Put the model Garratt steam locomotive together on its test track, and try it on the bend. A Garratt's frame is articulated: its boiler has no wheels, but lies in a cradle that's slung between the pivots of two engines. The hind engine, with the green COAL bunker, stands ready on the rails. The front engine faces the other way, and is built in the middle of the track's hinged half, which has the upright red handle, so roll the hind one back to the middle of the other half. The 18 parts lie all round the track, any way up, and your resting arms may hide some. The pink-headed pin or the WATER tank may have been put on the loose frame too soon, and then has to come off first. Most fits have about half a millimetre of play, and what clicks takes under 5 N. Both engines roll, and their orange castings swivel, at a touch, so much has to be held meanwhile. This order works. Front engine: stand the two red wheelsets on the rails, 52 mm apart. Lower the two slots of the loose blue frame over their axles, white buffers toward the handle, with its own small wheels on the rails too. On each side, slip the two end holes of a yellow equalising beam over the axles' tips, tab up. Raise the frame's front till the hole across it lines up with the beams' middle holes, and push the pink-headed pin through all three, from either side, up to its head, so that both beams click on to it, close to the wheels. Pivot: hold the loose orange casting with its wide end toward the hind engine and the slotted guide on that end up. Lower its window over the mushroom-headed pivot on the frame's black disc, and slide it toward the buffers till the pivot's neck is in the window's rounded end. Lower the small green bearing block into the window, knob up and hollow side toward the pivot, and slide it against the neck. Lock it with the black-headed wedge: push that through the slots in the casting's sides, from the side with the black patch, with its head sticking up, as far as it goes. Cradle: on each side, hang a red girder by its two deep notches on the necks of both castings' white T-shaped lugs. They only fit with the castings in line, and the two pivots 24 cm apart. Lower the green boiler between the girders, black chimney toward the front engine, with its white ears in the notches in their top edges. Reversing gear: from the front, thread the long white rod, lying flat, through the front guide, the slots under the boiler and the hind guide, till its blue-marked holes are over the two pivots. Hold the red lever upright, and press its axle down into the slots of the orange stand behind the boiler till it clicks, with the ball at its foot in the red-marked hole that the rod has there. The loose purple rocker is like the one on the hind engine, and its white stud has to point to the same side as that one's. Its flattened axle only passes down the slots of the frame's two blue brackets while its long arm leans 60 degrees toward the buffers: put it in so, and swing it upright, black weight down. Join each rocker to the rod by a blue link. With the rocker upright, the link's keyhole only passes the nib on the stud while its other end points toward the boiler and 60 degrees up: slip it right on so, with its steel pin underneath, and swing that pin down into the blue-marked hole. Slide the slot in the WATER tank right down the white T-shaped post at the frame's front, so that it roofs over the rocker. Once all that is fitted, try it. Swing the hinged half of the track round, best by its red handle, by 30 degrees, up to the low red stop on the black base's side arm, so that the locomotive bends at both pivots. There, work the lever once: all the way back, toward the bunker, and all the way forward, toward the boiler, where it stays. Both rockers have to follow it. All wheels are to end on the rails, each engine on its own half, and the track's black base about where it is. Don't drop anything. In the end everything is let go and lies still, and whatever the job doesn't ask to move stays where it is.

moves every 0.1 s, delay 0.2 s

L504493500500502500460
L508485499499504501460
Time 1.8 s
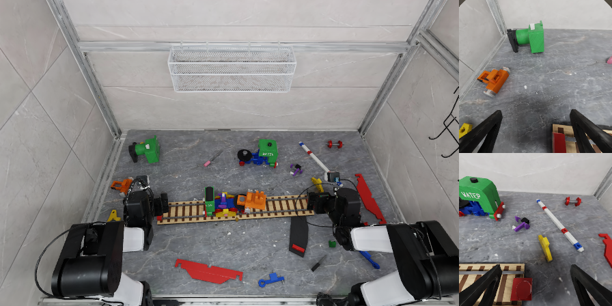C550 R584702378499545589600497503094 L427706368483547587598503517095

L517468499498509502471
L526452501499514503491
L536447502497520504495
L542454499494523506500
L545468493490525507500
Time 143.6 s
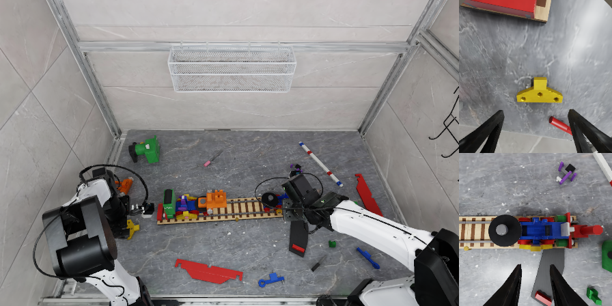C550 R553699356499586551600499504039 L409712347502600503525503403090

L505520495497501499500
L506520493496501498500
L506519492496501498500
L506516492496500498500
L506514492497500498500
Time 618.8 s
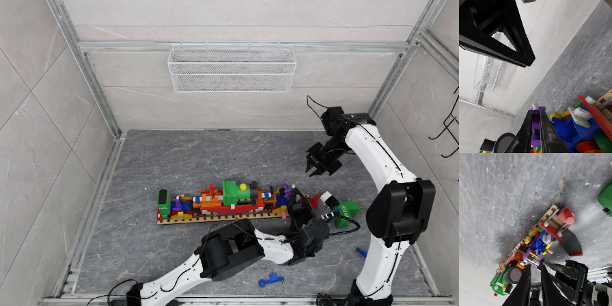C550 R569682377475597504562519424014 L555688363496499600551586504012

L501506499
L501503499
L501499499
L501498498
L500498498
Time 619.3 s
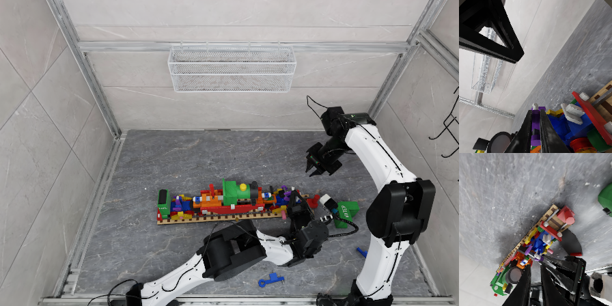C550 R569682377475597504562519424014 L556691363496499600550586503012

L500498498
L500498498
L500498499
hold
hold
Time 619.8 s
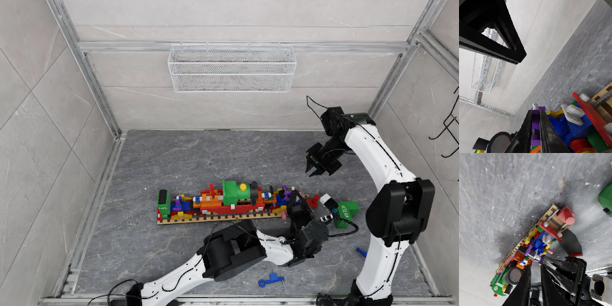C550 R569682377475597504562519424014 L556691363496499600551586504012

hold
L500502499
L500505499500500499490
L500506500
L500509500
L499512501
L499511501
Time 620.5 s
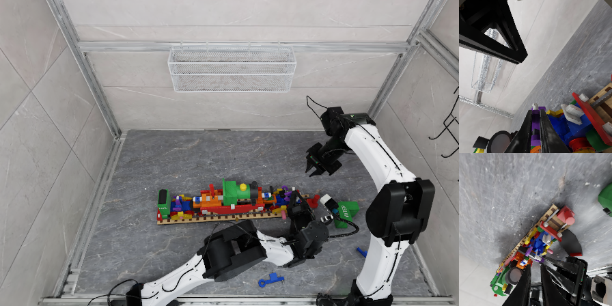C550 R569682377475597504562519424014 L556692363496498600552585504012

L499511501
L499511501
L499511501
L500512501
L500513501499500501490
